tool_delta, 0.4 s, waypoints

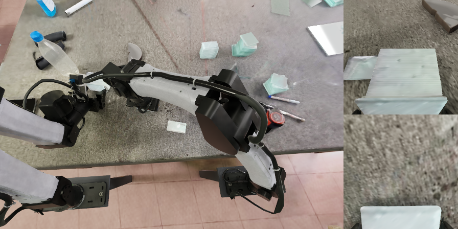R -87 553 248, 5 98 20, 99 -1 -17, 72. L -298 544 304, 15 42 89, 99 1 -17, 72. Camera 574, 3 94 35, 100 -3 0

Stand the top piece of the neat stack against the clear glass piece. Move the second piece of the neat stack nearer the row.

R500500501500500500493 L500502503498500500494
